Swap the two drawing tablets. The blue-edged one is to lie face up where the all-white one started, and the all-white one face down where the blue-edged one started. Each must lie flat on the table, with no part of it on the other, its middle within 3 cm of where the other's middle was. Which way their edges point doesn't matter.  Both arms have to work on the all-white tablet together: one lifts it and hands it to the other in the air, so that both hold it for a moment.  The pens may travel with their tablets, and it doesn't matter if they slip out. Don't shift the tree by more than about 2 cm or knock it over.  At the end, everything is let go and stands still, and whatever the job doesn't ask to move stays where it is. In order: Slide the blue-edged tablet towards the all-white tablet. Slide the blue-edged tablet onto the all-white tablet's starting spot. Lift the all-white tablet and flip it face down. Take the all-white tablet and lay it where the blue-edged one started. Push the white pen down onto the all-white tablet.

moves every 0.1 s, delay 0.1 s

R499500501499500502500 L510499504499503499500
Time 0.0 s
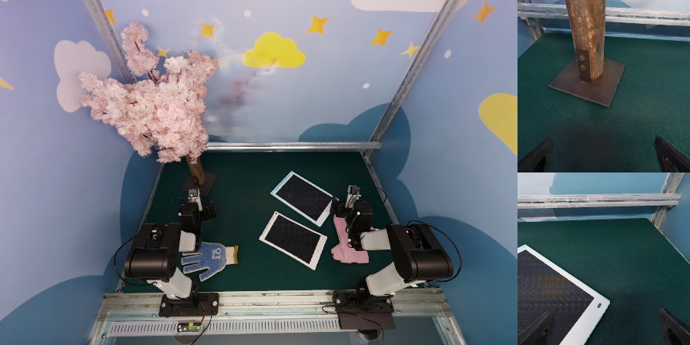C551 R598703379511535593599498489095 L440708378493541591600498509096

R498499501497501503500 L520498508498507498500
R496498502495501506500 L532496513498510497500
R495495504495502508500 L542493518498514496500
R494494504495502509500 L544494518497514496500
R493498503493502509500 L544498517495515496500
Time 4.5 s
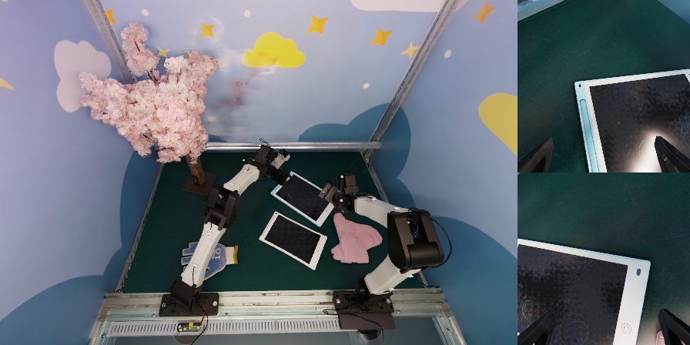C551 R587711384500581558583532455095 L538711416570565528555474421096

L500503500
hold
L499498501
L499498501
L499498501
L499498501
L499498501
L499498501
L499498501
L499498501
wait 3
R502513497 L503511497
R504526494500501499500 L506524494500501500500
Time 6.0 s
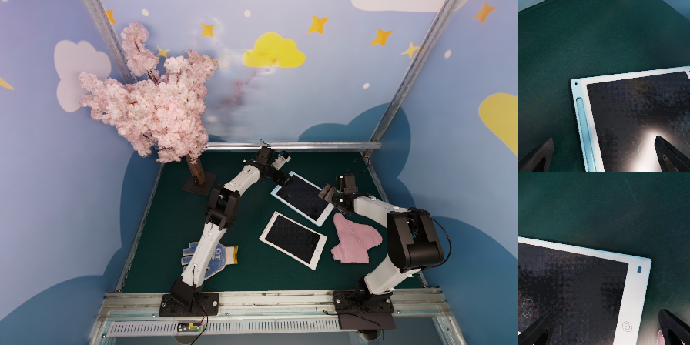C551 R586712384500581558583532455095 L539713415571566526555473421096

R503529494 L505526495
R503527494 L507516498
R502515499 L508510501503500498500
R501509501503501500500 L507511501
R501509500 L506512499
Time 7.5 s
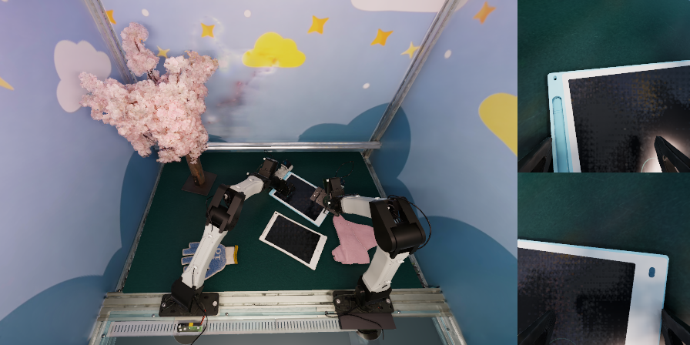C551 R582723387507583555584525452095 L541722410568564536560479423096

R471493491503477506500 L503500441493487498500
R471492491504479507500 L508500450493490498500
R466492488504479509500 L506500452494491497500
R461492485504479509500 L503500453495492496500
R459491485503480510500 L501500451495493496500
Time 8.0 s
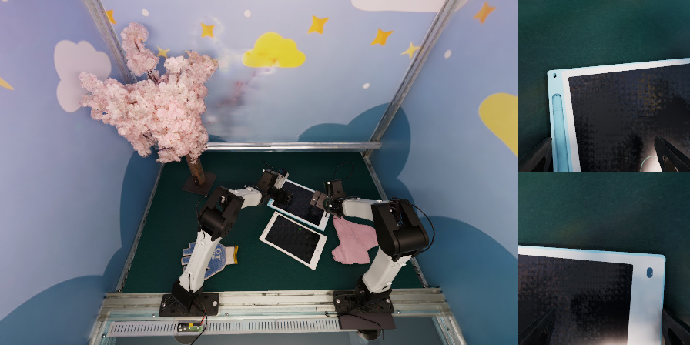C551 R580723382501583555591522465095 L535722397559565548574480436096

R454492480503480510500 L498500450494494497500
R452492477503481510500 L496500450495495496500
R453491478503483510500 L498499453495497496500
R452491476502484510500 L497499452494499496500
R451491474502486511500 L497499452495500496500
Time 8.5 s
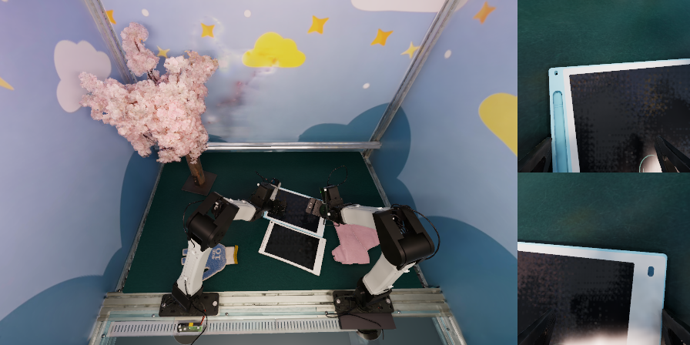C551 R572723375495584554595522476095 L527722385552566554582480446096

R455491477502488511500 L501499455495502495500
R455491473502489511500 L501499452495502495500
R455491471502489511500 L502499450496503495500
R460491476503490511500 L506499456496504495500
R462491474502490511500 L509498454495504495500
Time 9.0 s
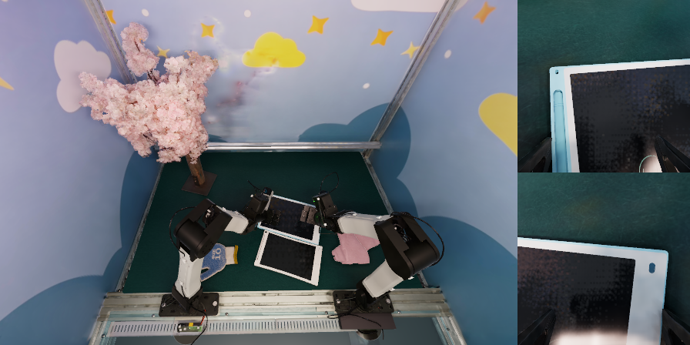C551 R564723366491584553596521483096 L518722374547566558586481452096

R464491473502490512500 L511498452495504494500
R467491467502488511500 L513498444495502494500
R471491467502488512500 L517498444495501493500
R475491475502489511500 L522497454495502493500
R478491481502488512500 L525497460495502492500
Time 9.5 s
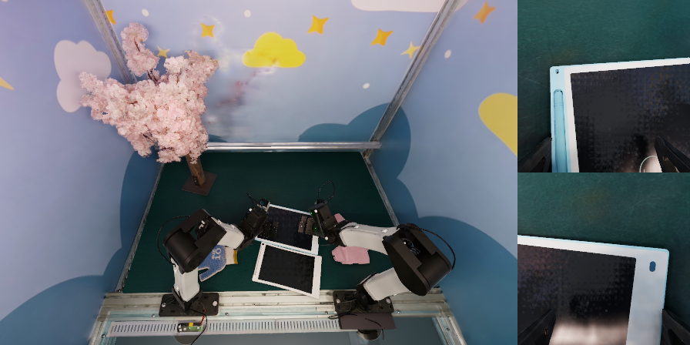C551 R560723354488584553597521489096 L514723359542566562589483458096

R480491485501488512500 L527497464495502492500
R481491486501487512500 L528497464495503492500
R480491488501487511500 L528496466495503492500
R479491491501487511500 L527496470494505491500
R479491492501488512500 L527496472494505491500
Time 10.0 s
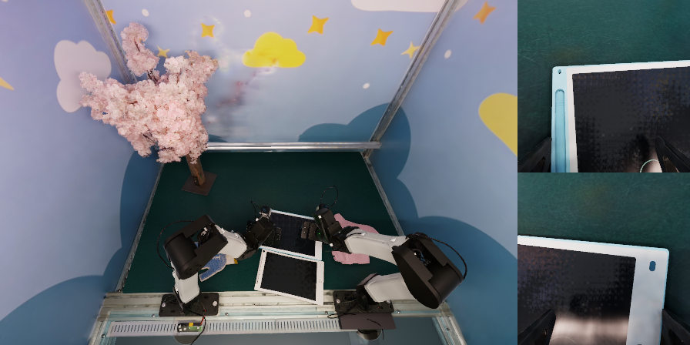C551 R562723350486584552597521492096 L516723354537566566592485463096

R480490493502488512500 L528496473494506490500
R481490493502487512500 L529496472494506491500
R481491493502487512500 L530496472494506491500
R481491493502487512500 L529496473493506491500
R480491495502489511500 L528495476493506491500
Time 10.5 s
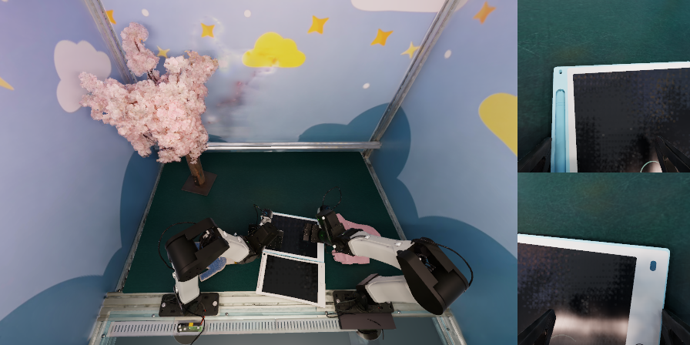C551 R563723348483584551598522496096 L517723351535565568593485466096

R478491496502490511500 L527495478493507490500
R478491497502490511500 L527495480493508490500
R478491497502490511500 L527496480493508491500
R478491497502491511500 L527496480493509491500
R478491497502491511500 L527496480493509491500
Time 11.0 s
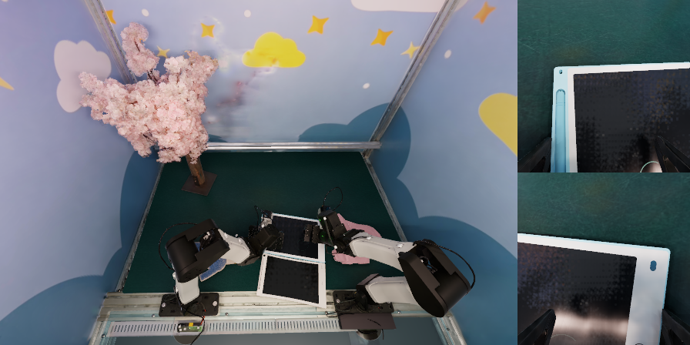C551 R563723348482584551598522498096 L517723350534565568594485468096

R478491498502491511500 L527495481493509491500
R478491497502491511500 L527496481493509491500
R478491498501491511500 L527495481493509491500
R478491498501492511500 L527495481493509491500
R478491499501492511500 L527496481493509491500
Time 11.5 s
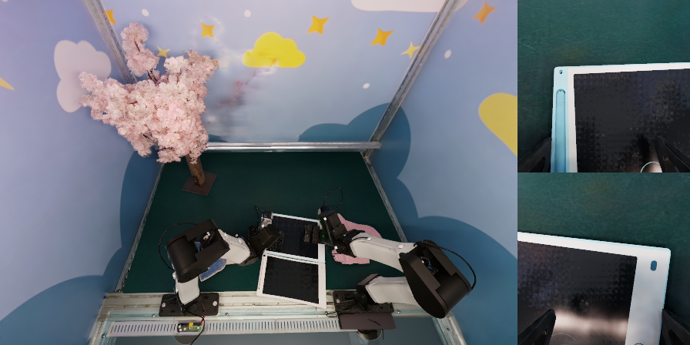C551 R563723347482584551598522498096 L517723350534565568594485468096

R491492499501493511500 L514496488493510491500
R503494499501494511500 L501497494493511491500
R515496499502495510500 L488498500493513491500
R514498499502496506500 L489499500495511493500
R509484498501495502500 L493483495498509499500
R501468496500493499500 L500465487500508504500
